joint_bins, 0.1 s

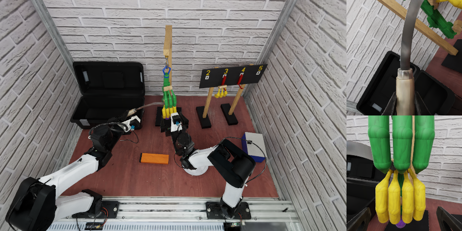R joints 46 102 40 72 30 -6, 383 -38 231, 96 26 14, 26 -97 2, 94. L joints -21 67 30 36 -1 57, 370 170 264, 94 -33 -2, -20 -52 -83, 22. Camera -140 -39 904, 62 -1 -79, 0 -100 1

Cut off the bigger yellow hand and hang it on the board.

126 131 133 126 126 128 255 120 138 134 133 120 129 0
